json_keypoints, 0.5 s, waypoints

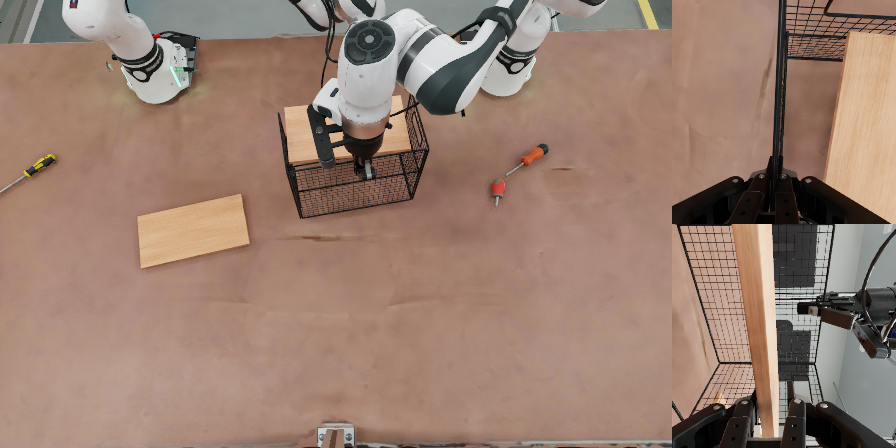R 243 29 212, 96 -27 0, 0 0 100, 27. L 437 72 260, 0 0 -100, -98 -21 0, 4. Camera 858 30 1040, -36 -1 -93, 1 100 -2
{"right": {"points": [127.0, 61.4, 211.0, 242.8, 29.3, 188.0, 242.5, 29.4, 235.2]}, "left": {"points": [437.3, 73.0, 380.0, 425.6, 69.9, 260.0, 449.2, 75.0, 260.0]}}

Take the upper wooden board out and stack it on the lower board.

{"right": {"points": [129.5, 61.5, 210.9, 245.0, 28.7, 201.6, 244.9, 28.8, 221.6]}, "left": {"points": [436.8, 69.7, 379.0, 424.1, 65.6, 259.4, 443.6, 70.0, 258.8]}}
